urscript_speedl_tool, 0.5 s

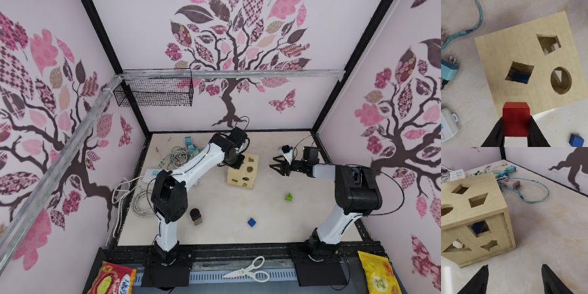R 273 768 544, -81 38 44, 51 11 85, 58. L 60 692 492, 22 91 36, 86 -1 -51, 24. Camera 884, -1 76 65, 100 1 0

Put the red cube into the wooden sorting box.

speedl(in_tool([-0.018, 0.010, -0.011, 0.01, 0.10, -0.06]), a=5) # right
rq_move(95) # right
speedl(in_tool([0.025, -0.003, 0.032, -0.09, 0.05, 0.18]), a=5) # left
rq_move(255) # left
